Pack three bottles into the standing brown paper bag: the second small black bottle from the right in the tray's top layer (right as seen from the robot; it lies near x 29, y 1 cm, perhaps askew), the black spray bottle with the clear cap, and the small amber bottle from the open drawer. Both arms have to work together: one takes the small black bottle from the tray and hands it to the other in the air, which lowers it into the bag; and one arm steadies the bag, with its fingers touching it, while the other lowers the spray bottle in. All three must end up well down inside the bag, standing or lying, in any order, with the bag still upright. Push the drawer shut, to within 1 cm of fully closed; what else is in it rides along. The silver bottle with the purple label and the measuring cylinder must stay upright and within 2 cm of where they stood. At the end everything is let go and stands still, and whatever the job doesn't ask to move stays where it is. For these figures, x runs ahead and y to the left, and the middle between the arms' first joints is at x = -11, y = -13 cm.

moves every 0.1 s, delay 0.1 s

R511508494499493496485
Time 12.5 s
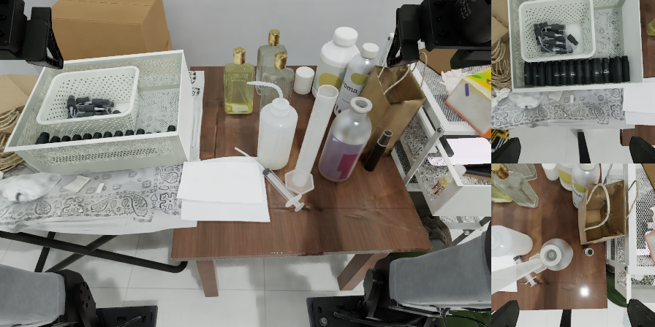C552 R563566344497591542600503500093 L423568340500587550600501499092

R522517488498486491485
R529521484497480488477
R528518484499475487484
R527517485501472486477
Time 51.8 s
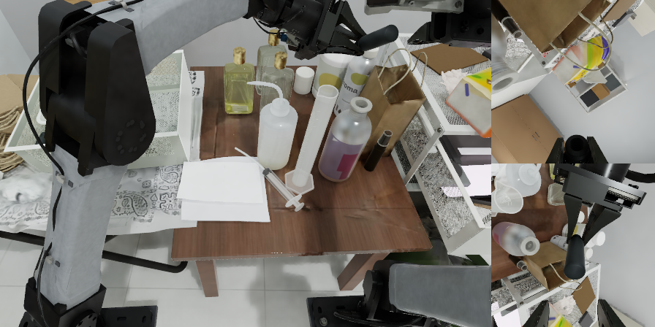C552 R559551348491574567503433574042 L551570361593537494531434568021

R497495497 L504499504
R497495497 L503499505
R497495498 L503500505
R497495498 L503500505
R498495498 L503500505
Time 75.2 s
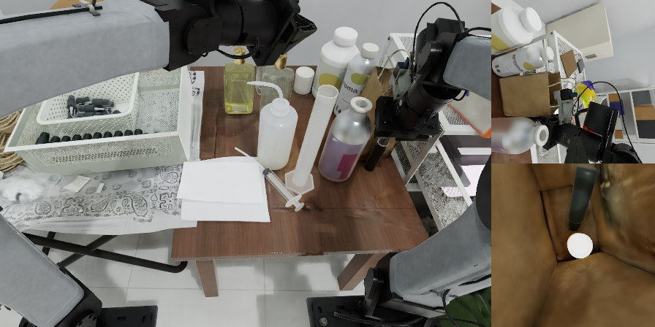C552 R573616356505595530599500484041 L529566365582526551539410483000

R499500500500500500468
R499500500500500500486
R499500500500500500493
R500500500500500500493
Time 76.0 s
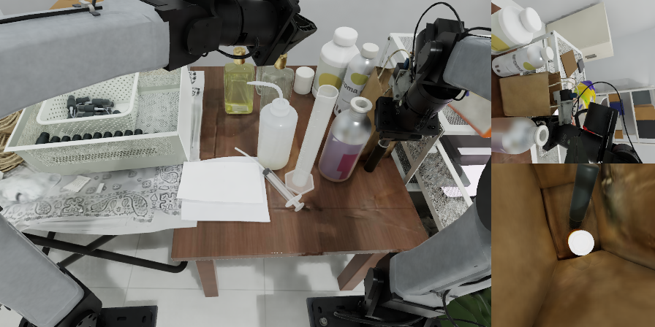C552 R572615354504596527599500484018 L529566365582526551539410483000

R505457508506500499490
R505452506505500499490
R505455505505499499490
R505451507506498499490
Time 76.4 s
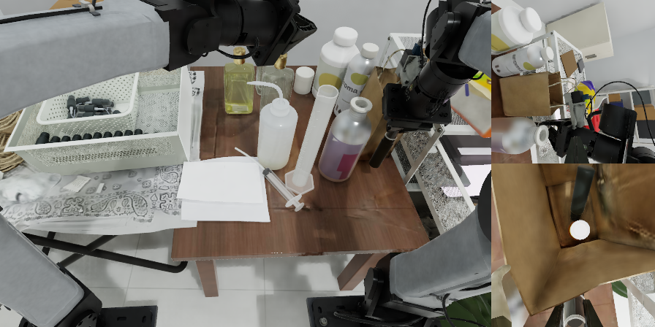C552 R572605352504596527599501484017 L529566365582526551539410483000

R505450504505497500490
R507446505506497500490
R507460506506497499490
R506462505505497499490 L506504505502503501500
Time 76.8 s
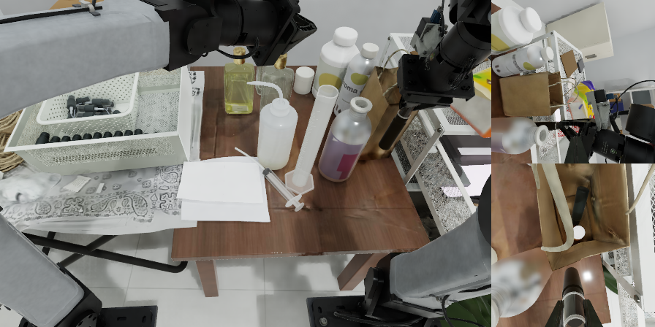C552 R572591353503595530599501485017 L529566365582526551539410483000

R505460501503497500490 L512507511505507503500
R507451504505496500490 L518509516507510504500
R507464507504497500490 L515503509507510503500
R507468511503496500490 L514499509509511502500
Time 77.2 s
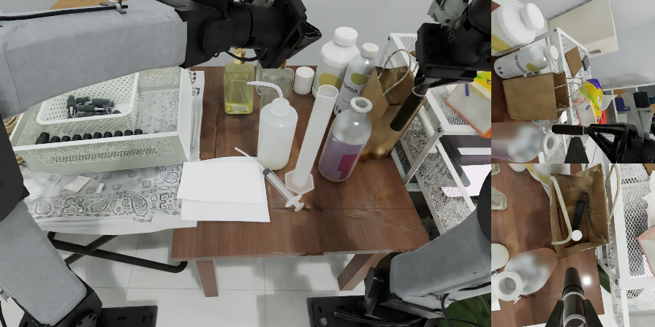C552 R573578352503594534599502487017 L533572369583529548542412479000

R506467513501496501490 L515497512510513502500
R507461516503496501490 L517501515511514503500
R507474528504496500490 L517506515510514504500
R507489539504496500490 L518507513510515504500
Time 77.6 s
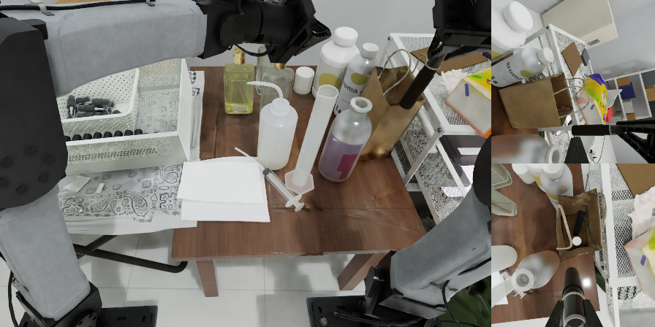C552 R574567355501593536599503490017 L538574374587528541543415468000

R507502545501496501490 L518504513511515503500
R506505534500496501490 L512500508509512502500
R504503534502496500490 L513502509508511502500
R503500538504496500490 L516504512509512502500
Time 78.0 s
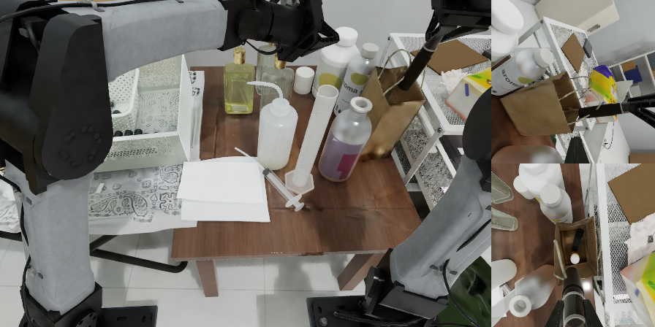C552 R577568366499593536600504491017 L543578378590530532542420457000

R503500547504496500490 L520507516510514502500
R501504536502496501490 L514508510508511502500
R500505521500497501490 L518511510508510501500
R499500508 L522511511508510501500
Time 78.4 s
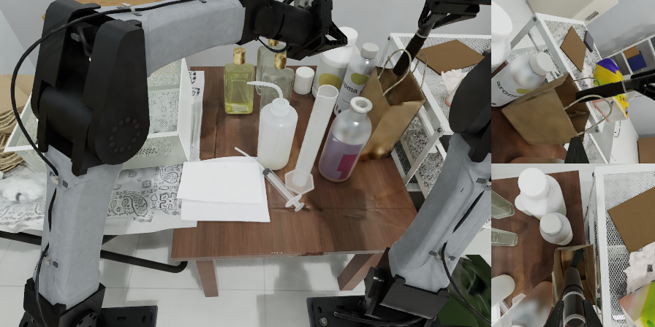C552 R578569377498592539600504494017 L549582384592532525540425448000

R499496505502497500490 L526514512507510501500
R499498504 L519514506505508501500
R499500504 L518512501503506500500
R500500504 L519507497503505499500
